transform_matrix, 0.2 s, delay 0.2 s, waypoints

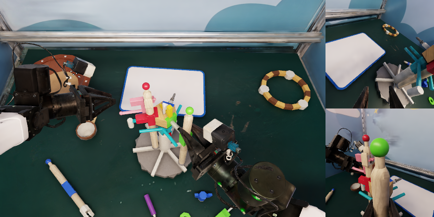R 247 -52 239, 79 61 4, 61 -79 1, 18. L 380 150 171, 39 -85 -34, -77 -51 40, 32. Camera 4 10 703, 54 -1 -84, -1 -100 1
right matrix: -0.038 0.613 0.789 0.247 -0.011 -0.790 0.613 -0.052 0.999 0.014 0.037 0.239; gripper: 0.018
left matrix: 0.512 -0.765 0.391 0.380 -0.106 -0.508 -0.855 0.150 0.853 0.396 -0.341 0.171; gripper: 0.032

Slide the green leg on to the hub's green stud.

right matrix: -0.030 0.618 0.786 0.247 -0.006 -0.786 0.618 -0.051 1.000 0.014 0.027 0.243; gripper: 0.000
left matrix: 0.507 -0.773 0.381 0.380 -0.110 -0.497 -0.861 0.150 0.855 0.394 -0.337 0.171
